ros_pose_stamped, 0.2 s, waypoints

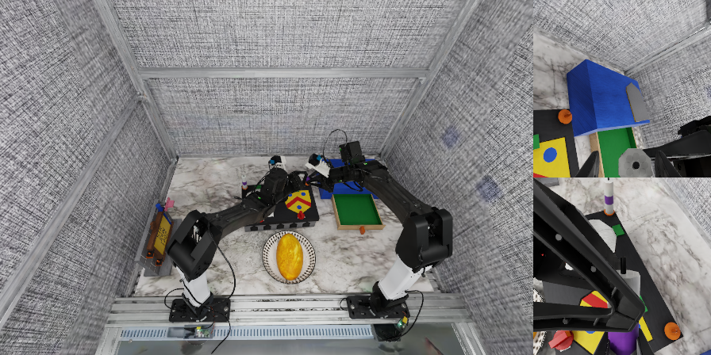R 394 -96 225, 30 73 -62, 94 -33 6, 19. L 401 -58 242, 70 -67 -26, -24 -56 79, 42. Camera -133 81 889, 63 -1 -77, -1 -100 0
right_pose: {position: {x: 0.3940, y: -0.0958, z: 0.2250}, orientation: {x: -0.725, y: -0.530, z: -0.373, w: 0.231}}
right_gripper: {position: 0.0188}
left_pose: {position: {x: 0.4005, y: -0.0577, z: 0.2418}, orientation: {x: 0.789, y: 0.079, z: 0.398, w: 0.462}}
left_gripper: {position: 0.0421}

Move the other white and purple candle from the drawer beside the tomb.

right_pose: {position: {x: 0.3939, y: -0.0964, z: 0.2251}, orientation: {x: -0.727, y: -0.529, z: -0.372, w: 0.230}}
right_gripper: {position: 0.0000}
left_pose: {position: {x: 0.4021, y: -0.0585, z: 0.2440}, orientation: {x: 0.788, y: 0.079, z: 0.401, w: 0.460}}
left_gripper: {position: 0.0432}
